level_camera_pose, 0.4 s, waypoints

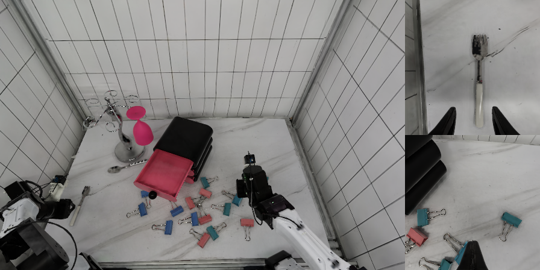R 162 754 419, -6 65 76, 100 -1 9, 0. L -526 832 341, 2 90 44, 100 0 -6, 45. Camera 901, 0 76 65, 100 0 0
R541688355494565576600499509000 L369708335502590544600500494045

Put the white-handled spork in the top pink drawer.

R540689354492566575599500511000 L369713334503591542600500493045
